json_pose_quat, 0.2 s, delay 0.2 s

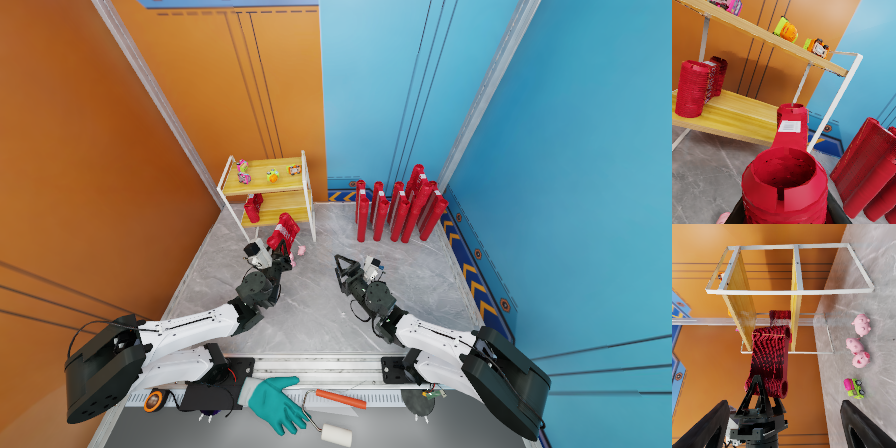R 270 -68 197, 80 60 -2, -2 -1 -100, 78. L 324 130 240, 100 -2 5, -3 -92 39, 36. Camera -54 -62 794, 64 0 -77, 0 -100 0
{"right": {"position": [0.270, -0.068, 0.197], "rotation": [0.626, -0.638, 0.320, -0.314], "gripper": 0.078}, "left": {"position": [0.324, 0.130, 0.240], "rotation": [0.151, 0.677, 0.133, 0.708], "gripper": 0.036}}

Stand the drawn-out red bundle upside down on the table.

{"right": {"position": [0.268, -0.071, 0.192], "rotation": [0.624, -0.637, 0.321, -0.319]}, "left": {"position": [0.312, 0.056, 0.207], "rotation": [0.476, 0.687, 0.263, 0.481], "gripper": 0.000}}
